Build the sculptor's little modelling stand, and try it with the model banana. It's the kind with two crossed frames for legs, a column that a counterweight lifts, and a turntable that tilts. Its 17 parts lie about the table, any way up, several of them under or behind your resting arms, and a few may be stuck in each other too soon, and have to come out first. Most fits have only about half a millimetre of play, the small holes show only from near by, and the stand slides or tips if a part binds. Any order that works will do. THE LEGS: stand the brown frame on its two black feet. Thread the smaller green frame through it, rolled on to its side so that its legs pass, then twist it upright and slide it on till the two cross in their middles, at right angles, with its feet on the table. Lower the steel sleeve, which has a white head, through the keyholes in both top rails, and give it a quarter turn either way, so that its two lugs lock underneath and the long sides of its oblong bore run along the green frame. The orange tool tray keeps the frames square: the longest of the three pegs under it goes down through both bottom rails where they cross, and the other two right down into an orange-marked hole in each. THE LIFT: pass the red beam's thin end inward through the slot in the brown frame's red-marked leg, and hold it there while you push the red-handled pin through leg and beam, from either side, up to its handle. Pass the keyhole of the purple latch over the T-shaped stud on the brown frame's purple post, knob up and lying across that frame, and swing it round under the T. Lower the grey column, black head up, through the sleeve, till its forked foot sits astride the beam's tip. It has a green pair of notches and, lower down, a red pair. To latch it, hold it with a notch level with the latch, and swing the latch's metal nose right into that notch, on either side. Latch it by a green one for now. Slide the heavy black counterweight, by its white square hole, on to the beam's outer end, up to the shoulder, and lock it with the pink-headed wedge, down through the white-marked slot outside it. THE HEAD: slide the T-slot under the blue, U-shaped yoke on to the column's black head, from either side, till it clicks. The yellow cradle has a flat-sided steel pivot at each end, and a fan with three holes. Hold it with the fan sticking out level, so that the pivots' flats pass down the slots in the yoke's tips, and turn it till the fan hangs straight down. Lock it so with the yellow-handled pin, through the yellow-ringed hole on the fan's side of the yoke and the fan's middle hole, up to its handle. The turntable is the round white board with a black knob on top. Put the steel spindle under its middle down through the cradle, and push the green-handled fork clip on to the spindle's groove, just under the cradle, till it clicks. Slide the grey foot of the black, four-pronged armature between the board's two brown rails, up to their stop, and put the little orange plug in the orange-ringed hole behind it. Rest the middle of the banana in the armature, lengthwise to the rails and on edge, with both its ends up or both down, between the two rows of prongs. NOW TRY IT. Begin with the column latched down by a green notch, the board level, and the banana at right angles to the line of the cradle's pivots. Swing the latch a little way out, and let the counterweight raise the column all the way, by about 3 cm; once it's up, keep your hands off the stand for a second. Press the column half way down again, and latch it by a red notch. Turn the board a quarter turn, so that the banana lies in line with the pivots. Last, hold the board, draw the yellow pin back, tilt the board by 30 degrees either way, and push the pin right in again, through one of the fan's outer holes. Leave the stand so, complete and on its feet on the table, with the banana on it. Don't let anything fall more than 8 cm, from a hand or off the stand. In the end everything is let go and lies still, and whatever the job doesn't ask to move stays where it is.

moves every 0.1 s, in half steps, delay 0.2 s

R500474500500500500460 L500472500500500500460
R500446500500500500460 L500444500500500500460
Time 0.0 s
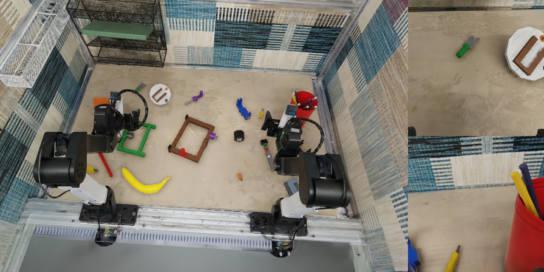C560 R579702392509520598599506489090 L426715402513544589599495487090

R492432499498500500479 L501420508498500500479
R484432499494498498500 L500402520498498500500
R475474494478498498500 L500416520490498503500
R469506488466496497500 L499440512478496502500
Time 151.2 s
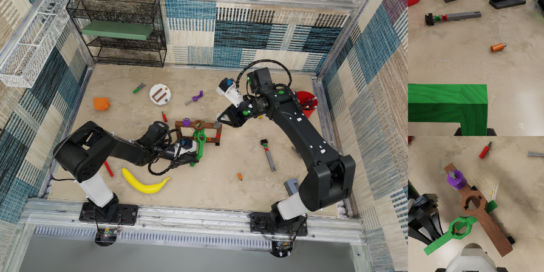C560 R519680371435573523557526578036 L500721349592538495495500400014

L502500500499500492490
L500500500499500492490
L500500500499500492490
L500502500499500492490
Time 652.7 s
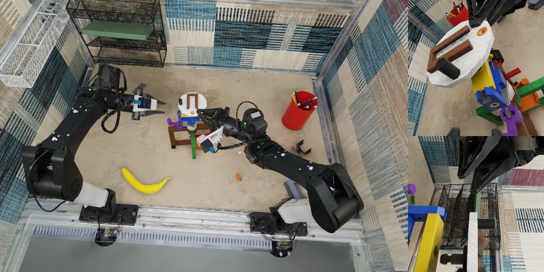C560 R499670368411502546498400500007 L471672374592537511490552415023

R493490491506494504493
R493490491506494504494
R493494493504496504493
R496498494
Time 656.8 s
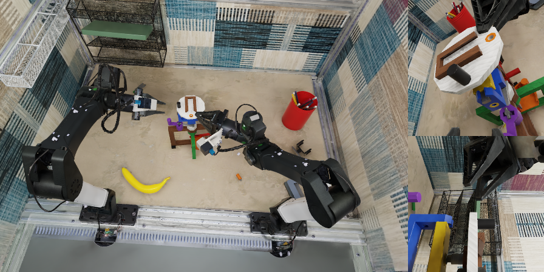C560 R498673367410501543499400500007 L471672374592537511490552415023

hold
hold
R502508500
R500514500500500500493
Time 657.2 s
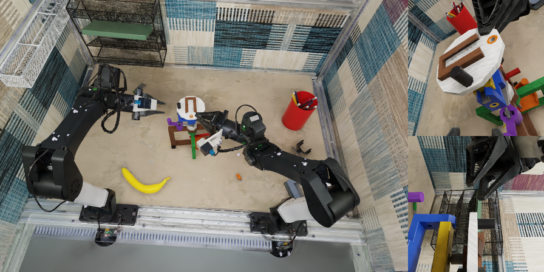C560 R498674367410501543499400500007 L471672374592537511490552415023

R500516500
R500516500
R500516500
R500516500
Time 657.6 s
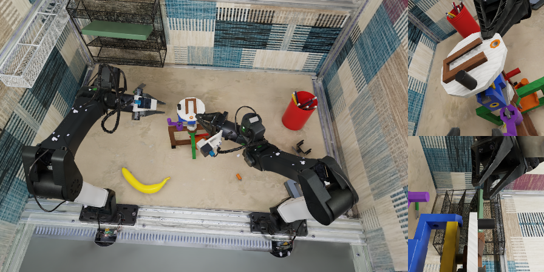C560 R498676367410501543499400501007 L471672374592537511490552415023

R500510500
R502504498
R502504498
R502504498
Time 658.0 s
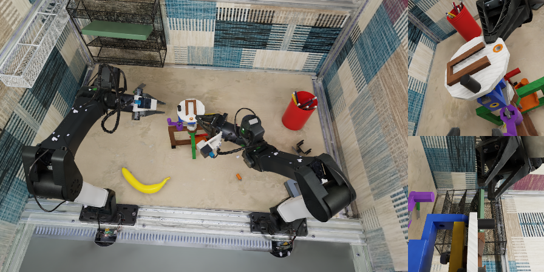C560 R498677367410500543500400500007 L471672374592537511490552415023

R500504500
R500504500
R500504500
R500504500
R500504500
R500504500
R500504500
hold
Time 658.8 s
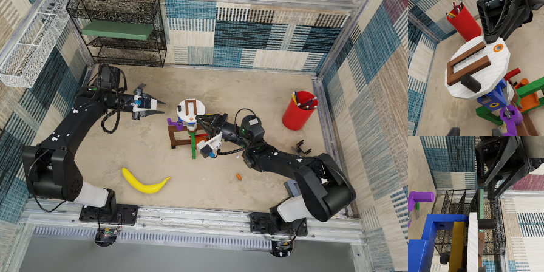C560 R498678367410500543500400500007 L471672374592537511490552415023

hold
L483516519494490500510
L467532541486478503510
L460540547484474503506
L454558556478470506500
L453570560475468508500
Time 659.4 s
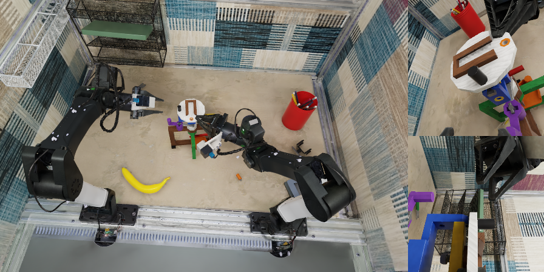C560 R498678367410500543500400500007 L469672377592537515494550414033

R500504500 L456570556477470508500
L452572558477468508500
L449572560477466508500
L450568556479468508500
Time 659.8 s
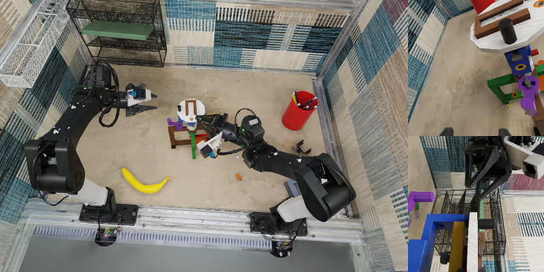C560 R498678367410500543500400500007 L462678385588540524506542409033

L448572558477466510500
L447572560477464510500
L450568556479466508500
L446568558479464508500
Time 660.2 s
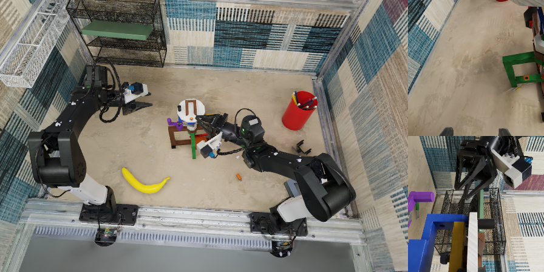C560 R498678367410500543500400500007 L455685393583544533519533408033

L445568563479464508500
L448562556481466510500
L445562563479466510500
L441556567481464510500
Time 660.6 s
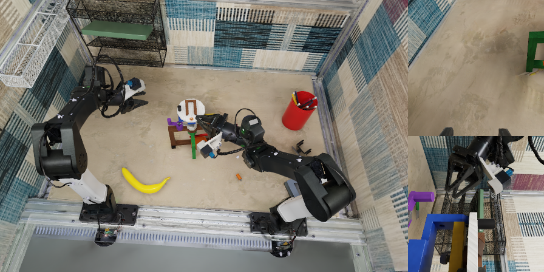C560 R498678367410500543500400500007 L448693400577550540533524408033

L445550565485466509500
L443556563483464509500
L441560563481462510500
L443552561485466509500
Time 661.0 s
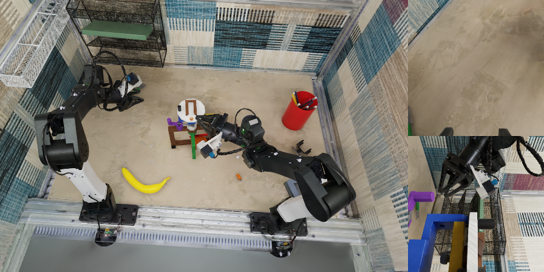C560 R498678367410500543500400500007 L441700408569556546546515412033

L439556563483464509500
L437560563481462510500
L443556559483466509500
L439560559481464510500
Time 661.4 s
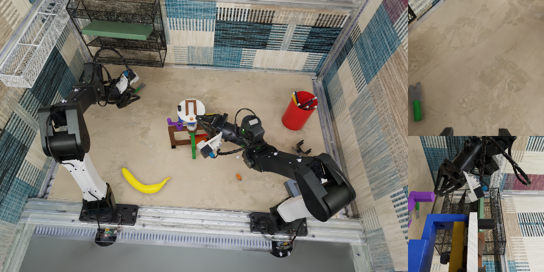C560 R498678367410500543500400500007 L434706416560562550558509419033

L438558555481464510500
L440558553481466510500
L454550532485474509500
L460548523485476507500
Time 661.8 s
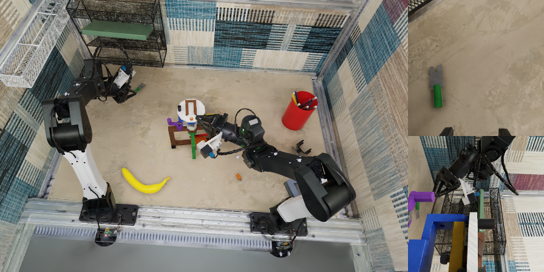C560 R498678367410500543500400500007 L427712425551568553569504428033

L463544519487478507500
L464542525487480507500
L466544521487482507500
L467542517489484507500
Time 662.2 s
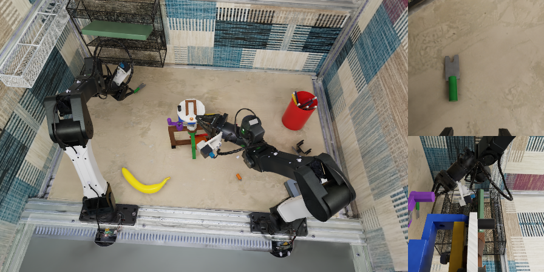C560 R498678367410500543500400500007 L423715430545571554576502435033

L471540510489486507500
L471538510489486507500
L471538512491486507500
L471538512491486507500
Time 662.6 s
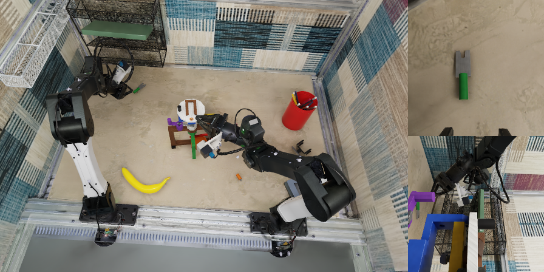C560 R498678367410500543500400500007 L421718432541573554579500439033

L475538508490490505500
L478532504492492505500
L482530501494494504500
L484528499494494506500
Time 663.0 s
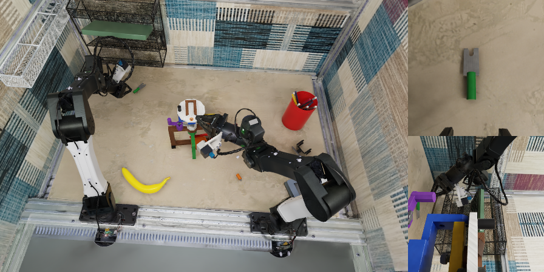C560 R498678367410500543500400500007 L419719434539575554581499442033

L486528499494494506500
L486528499494494506500
L488526499496496504500
L492520499
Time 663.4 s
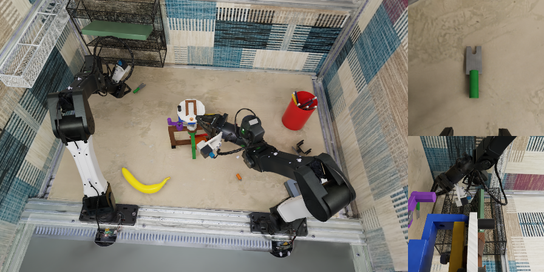C560 R498678367410500543500400500007 L419720434538576554582500443033

L494512500
L496504500
hold
L502504498
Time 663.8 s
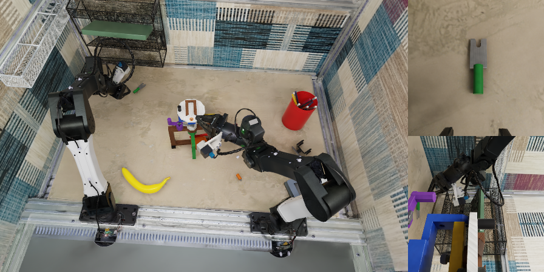C560 R498678367410500543500400500007 L417722434536577553583500444033

L502504498
hold
hold
L513520513
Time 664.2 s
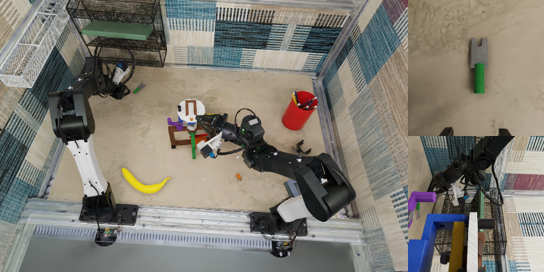C560 R498678367410500543500400500007 L417723434535577553583500444033

L524536524
L526538526
L528530530
L527510534
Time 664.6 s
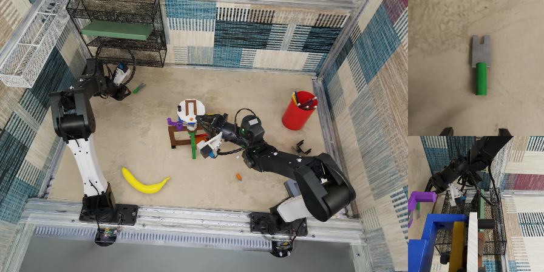C560 R498678367410500543500400500007 L417727435535578552583499445033

L521498538508500501500
L517496537508500501500
L512496529
L514498525
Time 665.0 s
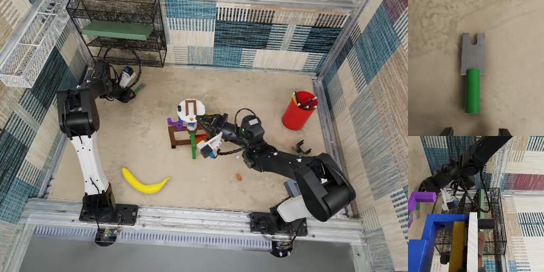C560 R498678367410500543500400500007 L421733437536578551583498444033

L514498525
L516496527
L514496527
L514498521
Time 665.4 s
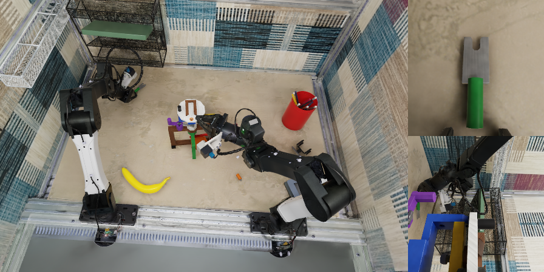C560 R498678367410500543500400500007 L421735439535578551583499445033

L513496517
L511496511
L511496509
L511496509
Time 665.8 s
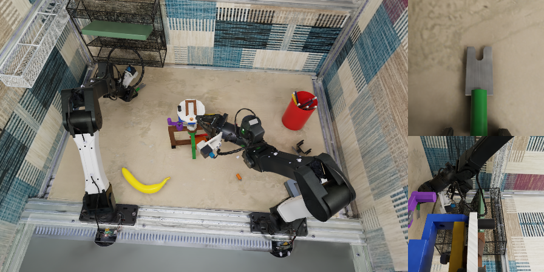C560 R498678367410500543500400500007 L422736441535577553583500445033

L511496509
L509496507
L506498502
hold
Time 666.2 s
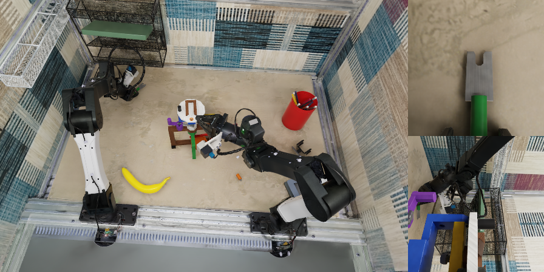C560 R498678367410500543500400500007 L423736442535577553583500444033

hold
hold
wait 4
L500498500498500498466
L500498500498500498466
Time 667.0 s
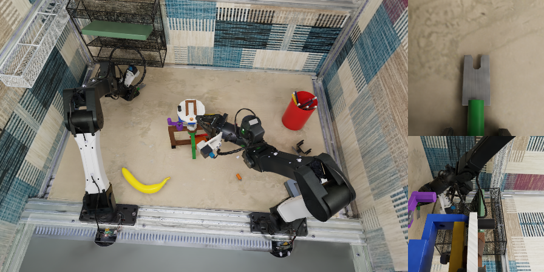C560 R498678367410500543500400500007 L423736442535577553583500444033

L500498500500500500487
L502500500500500500490
L502500500500500500490
L500500500500500500490
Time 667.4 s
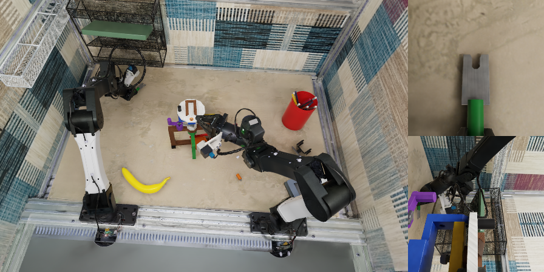C560 R498678367410500543500400500007 L423735442535578552583500445011

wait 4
L500476500
L500452500
L509414483498498500490
L518380469
L528352444500494502490
L535338431502494504490
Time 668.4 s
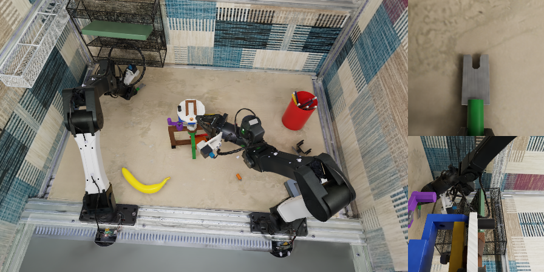C560 R498678367410500543500400500007 L424733440535579550583497445011

L537352413496492504490
L534376401492492503490
L533402389486490503490
L532414379486490503490
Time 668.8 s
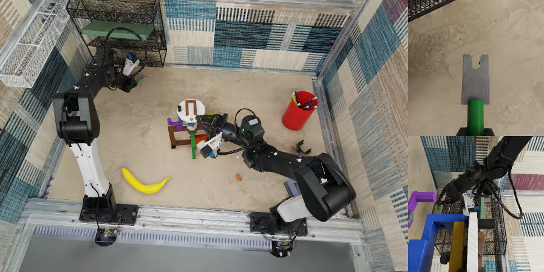C560 R498678367410500543500400500007 L430709432534579552584500446011

L532418375486490505490
L532418371488490505490
L527432383490490505490
L519448392490490503490
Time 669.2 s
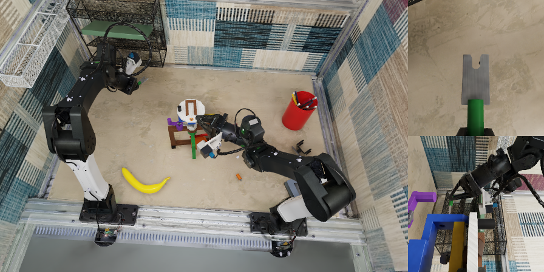C560 R498678367410500543500400500007 L437695415531582548586498448011

L514462401490490503490
L506480427490492503490
L506480427492492505490
L510478423494492504490
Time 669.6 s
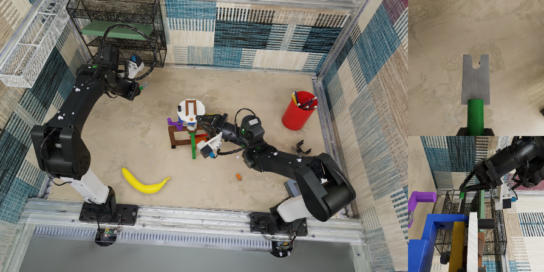C560 R498678367410500543500400500007 L442686401529584546587497450011

L513472407494492504490
L508472427498494504490
L504476427498494504490
L506486421496492504490
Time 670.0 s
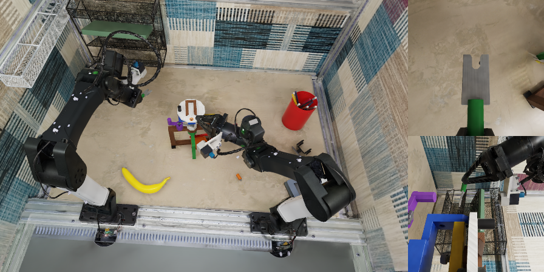C560 R498678367410500543500400500007 L446683390527586544587497451011

L509490407494492504490
L504486427496494504490
L502486428498492504490
L504494423496492506490
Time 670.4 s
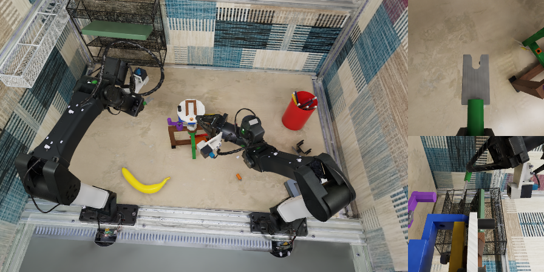C560 R498678367410500543500400500007 L449680379526587542588497452011

L507500409496492506490
L502496430498492504490
L501500434500490504490
L509506433502488506490
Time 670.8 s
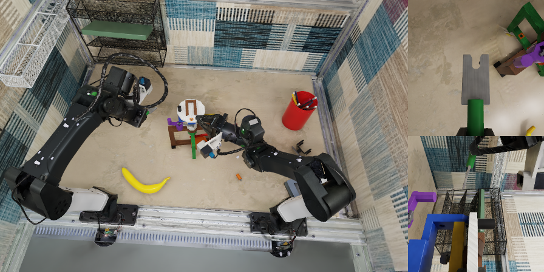C560 R498678367410500543500400500007 L453679367526588541587497451011

L509510437502490506490
L518508446506490504490
L523508460512484503490
L544512470518484501490
